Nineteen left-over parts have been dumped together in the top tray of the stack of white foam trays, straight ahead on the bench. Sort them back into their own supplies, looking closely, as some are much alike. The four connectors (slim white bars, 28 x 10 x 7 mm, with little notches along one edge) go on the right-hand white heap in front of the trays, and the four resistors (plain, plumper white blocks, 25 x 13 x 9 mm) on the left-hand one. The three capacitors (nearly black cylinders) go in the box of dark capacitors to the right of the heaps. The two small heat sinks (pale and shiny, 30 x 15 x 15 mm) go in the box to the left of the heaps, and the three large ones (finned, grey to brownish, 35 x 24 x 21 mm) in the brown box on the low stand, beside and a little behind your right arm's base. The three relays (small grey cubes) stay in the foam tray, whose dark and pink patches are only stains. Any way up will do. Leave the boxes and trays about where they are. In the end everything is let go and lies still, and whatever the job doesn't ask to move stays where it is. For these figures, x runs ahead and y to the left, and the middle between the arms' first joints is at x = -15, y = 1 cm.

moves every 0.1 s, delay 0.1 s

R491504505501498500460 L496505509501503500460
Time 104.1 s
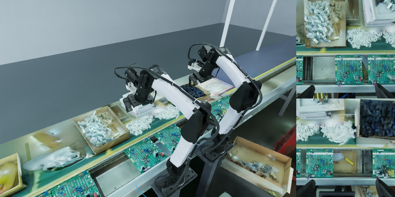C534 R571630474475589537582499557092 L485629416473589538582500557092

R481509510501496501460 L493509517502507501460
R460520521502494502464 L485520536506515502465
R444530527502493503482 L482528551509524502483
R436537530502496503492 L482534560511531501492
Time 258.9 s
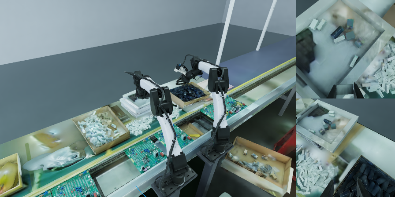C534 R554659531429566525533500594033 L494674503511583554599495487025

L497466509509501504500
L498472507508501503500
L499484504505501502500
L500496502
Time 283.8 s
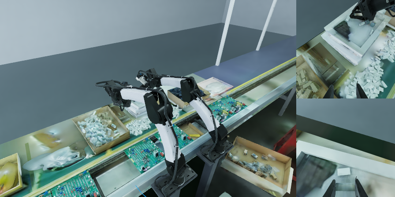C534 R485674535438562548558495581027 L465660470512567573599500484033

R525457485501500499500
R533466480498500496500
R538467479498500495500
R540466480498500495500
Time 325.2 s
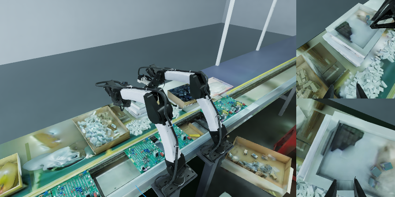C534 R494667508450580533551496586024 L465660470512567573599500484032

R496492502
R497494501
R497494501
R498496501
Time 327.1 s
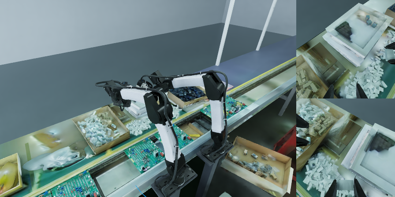C534 R489667475430567525529495596024 L465660470512567573599500484032

R510587476498492495500
R511582485497495493500
R510575488496496491500
R511567488495497490500
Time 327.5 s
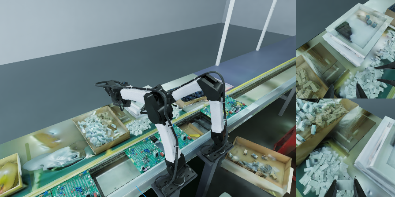C534 R489684471426564522524494597024 L465660470512567573599500484032

R511552490496498491500
R511543490496498492500
R511537490497498492500
R511536490497498492500
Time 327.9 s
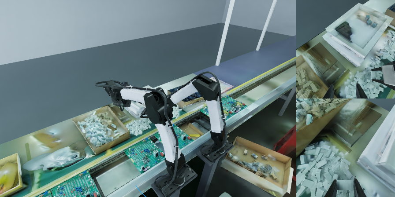C534 R489688471427565521523494597024 L465660470512567573599500484032

R511536490496498492500
R511536490496498492500
R511536490496498492500
R511535490497498492500
R510529492497499493500
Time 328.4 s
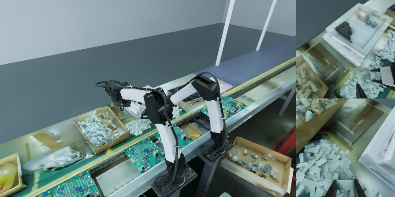C534 R491693470429568520522495597024 L465660470512567573599500484032

R505515495499499496500
R502504498
hold
hold
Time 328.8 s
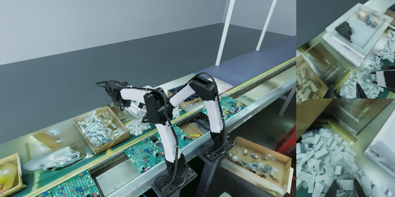C534 R492697469431570518521496598024 L465660470512567573599500484032

hold
hold
R500500501500501500514
R500500501500501500510
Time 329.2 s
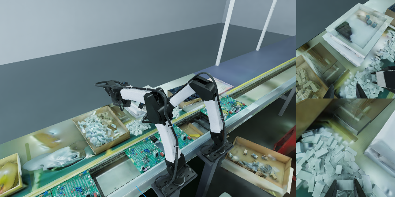C534 R492697468431570518521496598029 L465660470512567573599500484032

R500500501500501500505
hold
hold
hold
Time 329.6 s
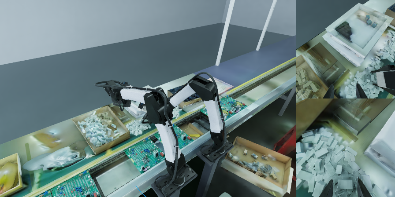C534 R492697469431570518521495598035 L465660470512567573599500484032

R501486501 L502492495500500500540
R501473500 L504485489500499500540
R498445502 L507476478500496500539
R491413506503500506500 L510466469501494502521
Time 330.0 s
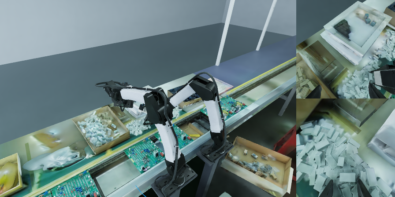C534 R496699466438577514521499598035 L466660467513568572599497484083

R489391512506501510540 L511466466498485502509
R494389514506503511540 L510472468495478500500
R513404518504508507537 L508484468490469497500
R529416524502514504519 L507491467487463496500
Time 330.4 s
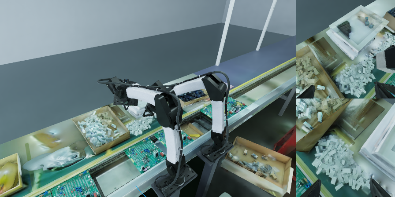C534 R496671466436576515521498598083 L470649457499570571600499502091

R546433533501521502509 L508495467485459495500
R555443540501525502500 L507494466485457495500
R562455541501528501500 L503494466487459497500
R564461541500530501500 L501493467489462498500
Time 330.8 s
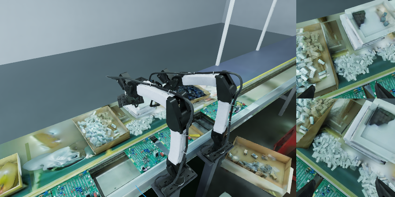C534 R514659475445580526542500591091 L475647448481581555593496538091

R566464540500531500500 L499493473493470500500
R567465539499532500500 L498492480496477502500
R567464539500533501500 L497491487498486503500
R567463538501533501500 L499493492499491503500
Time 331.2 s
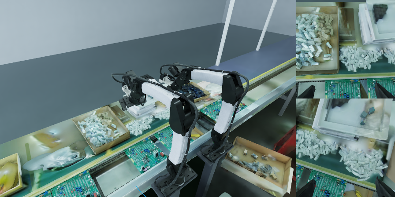C534 R536655486461585536569501573091 L475647441471585544581497558091

R560464533502529502500 L499493495500495503500
R554465529503526502500 L500493497500497503500
R539469521504519503500 L501493497500498503500
R528472516505514503500 L501493497500498503500
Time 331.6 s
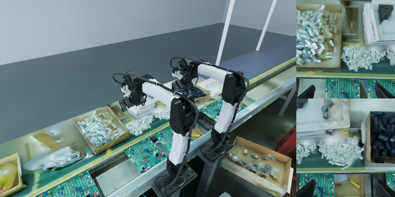C534 R553650495474587543586500551091 L475647441469585542579498561091

R516477510504508503500 L501494498
R510479506504505503500 L500496498
R506480505505504503500
R505482504504503503500
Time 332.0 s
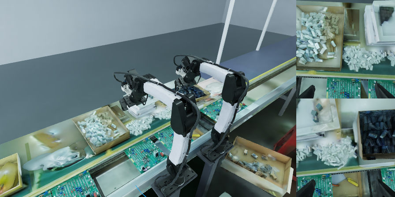C534 R556649496476587544588500548091 L475646440467585542578500562091

R505482504504503503500
R505482504504503502500
R504484503504503502500
R503488501503502502500
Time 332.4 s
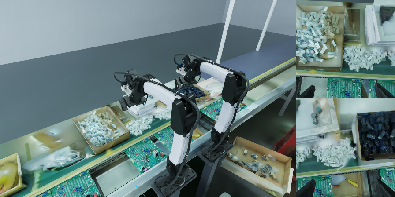C534 R557647497476585546589501546091 L475646440467585541578500562091

R502493501
R501497501
hold
hold
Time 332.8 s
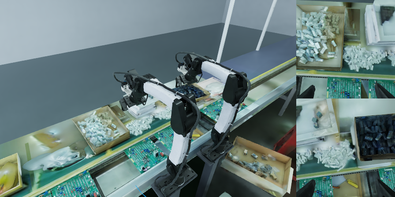C534 R557645497475584548589501545091 L475646440467585541578500562091

hold
hold
hold
hold
